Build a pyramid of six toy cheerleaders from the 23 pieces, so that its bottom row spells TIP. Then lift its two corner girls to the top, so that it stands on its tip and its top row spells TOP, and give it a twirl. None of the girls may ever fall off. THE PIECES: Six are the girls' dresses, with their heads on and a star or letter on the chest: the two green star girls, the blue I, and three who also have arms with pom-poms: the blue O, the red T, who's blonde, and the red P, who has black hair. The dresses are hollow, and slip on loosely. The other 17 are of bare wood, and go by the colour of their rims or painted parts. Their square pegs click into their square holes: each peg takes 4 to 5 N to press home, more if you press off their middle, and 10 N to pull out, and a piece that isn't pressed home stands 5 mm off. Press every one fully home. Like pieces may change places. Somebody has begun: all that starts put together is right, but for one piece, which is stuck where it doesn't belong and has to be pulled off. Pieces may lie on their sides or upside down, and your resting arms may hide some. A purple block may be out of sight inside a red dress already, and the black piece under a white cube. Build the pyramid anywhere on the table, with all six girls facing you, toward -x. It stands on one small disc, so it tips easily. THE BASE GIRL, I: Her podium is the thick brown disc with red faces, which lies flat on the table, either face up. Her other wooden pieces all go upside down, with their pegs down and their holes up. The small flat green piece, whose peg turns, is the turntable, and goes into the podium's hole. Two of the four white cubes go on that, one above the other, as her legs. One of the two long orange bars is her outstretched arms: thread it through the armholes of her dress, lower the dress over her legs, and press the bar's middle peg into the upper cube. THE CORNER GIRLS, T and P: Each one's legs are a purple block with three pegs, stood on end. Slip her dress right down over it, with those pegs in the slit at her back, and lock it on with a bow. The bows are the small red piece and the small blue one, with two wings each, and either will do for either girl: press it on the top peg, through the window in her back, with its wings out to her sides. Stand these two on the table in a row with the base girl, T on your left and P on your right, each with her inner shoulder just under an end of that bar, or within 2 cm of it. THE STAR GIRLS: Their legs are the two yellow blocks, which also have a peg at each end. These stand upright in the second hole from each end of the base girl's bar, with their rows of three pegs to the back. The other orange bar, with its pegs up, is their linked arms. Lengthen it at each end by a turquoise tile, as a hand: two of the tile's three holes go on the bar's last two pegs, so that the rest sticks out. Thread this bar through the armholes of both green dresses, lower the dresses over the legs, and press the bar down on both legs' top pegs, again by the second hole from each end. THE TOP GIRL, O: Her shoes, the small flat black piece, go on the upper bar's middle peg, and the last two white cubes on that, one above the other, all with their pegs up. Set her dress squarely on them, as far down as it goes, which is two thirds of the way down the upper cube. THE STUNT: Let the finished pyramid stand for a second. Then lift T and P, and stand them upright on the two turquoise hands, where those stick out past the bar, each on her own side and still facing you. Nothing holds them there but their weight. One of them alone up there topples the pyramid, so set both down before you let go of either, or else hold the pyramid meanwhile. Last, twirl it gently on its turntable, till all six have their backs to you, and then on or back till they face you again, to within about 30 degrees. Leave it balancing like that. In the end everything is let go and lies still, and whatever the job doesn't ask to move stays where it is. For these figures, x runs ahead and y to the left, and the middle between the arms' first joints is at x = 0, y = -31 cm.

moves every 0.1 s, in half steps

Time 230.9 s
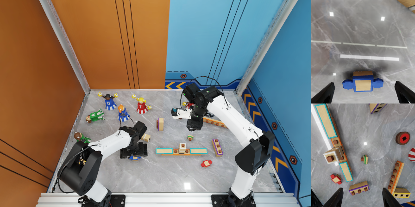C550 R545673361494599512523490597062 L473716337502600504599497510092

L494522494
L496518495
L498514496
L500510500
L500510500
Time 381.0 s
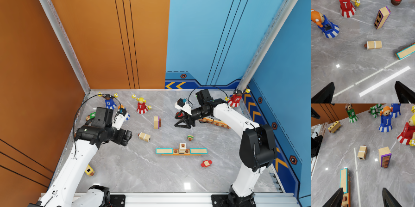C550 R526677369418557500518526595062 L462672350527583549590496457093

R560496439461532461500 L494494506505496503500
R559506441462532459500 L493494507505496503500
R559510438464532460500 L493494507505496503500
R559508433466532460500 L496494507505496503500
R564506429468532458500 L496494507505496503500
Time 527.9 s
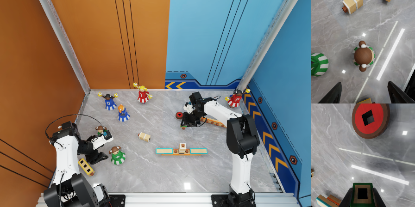C550 R542708385460591508592539509031 L439689333545587522550497413071

R470424573567472536490
R473422568570470535490
R474420567573470535490
R477418561575470531490
R480416558576470530490
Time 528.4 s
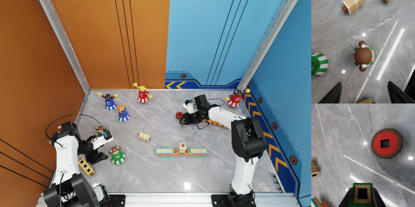C550 R540707390445579525582547533031 L439689333545587522550497413071

R480416554579470529490
R482416550580470527490
R485416542581470526490
R487414539583470522490
R490414531586470522490
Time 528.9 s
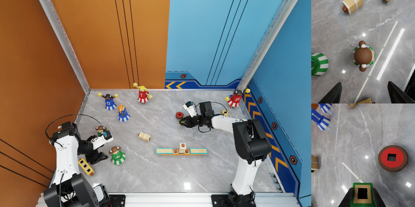C550 R539707391433565536572543555031 L439689333545587522550497413071

R492414528587472520490
R493416522588472518490
R495416516589472516490
R496418510588472514490
R499424502587474513490
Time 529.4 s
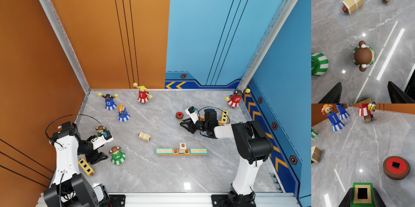C550 R539706388423543546559523578031 L439689333545587522550497413071

R500440496579476510490
R503458488571478507490
R504478493553484506490
R503484499540490504490
R502482508530494505490
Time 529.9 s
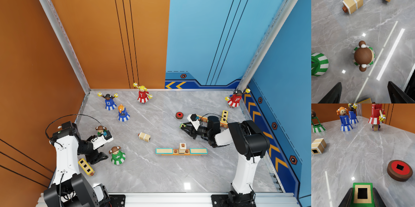C550 R540708383418532548552506585031 L439689333545587522550497413071

R502478511526494504490
R502480511519496503490
R502484511515496502490
R502488508512496503490
R502492508511496502490
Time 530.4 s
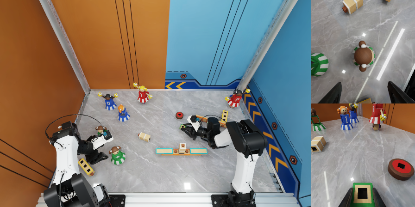C550 R540710383418530548551504586031 L439689333545587522550497413071

R502492508511498502490
R502486511512498503490
R502482511512498503490
R502478511514498504490
R502478511512498503490
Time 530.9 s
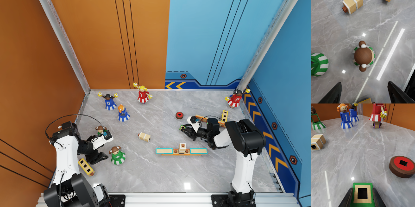C550 R541712382418531547551505586031 L439689333545587522550497413071

R502478511512498503490
R502478511512498503490
R502478511512498503490
R502478511512498503490
R502478511512498503490
R502478511512498503490
R501480510512498503490
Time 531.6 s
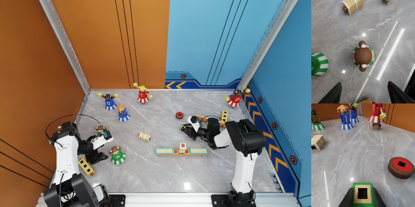C550 R541711383417529548551504586031 L439689333545587522550497413071

R499484509511498502490
R498488506506498502490
R500492504
R500492504
R500492504
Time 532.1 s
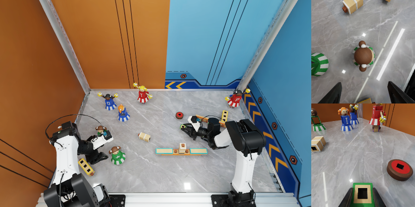C550 R541710383417528548551503586031 L439689333545587522550497413071

R498492506
R498492506
R498492506
R498492506
R498492506
R498492506
R498494506
R500494504
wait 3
R501502506504500500490
R502506508509502501490
